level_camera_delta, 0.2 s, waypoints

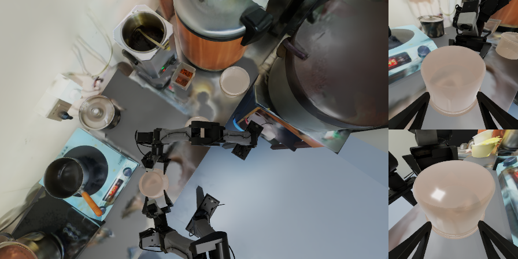R -193 1006 -81, -11 34 -93, -98 10 15, 87. L -184 974 -197, -28 41 87, 95 -2 31, 88. Camera 1055, 0 99 13, 100 0 0

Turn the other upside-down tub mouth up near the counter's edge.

R502468485498496509499 L500493505503502499499
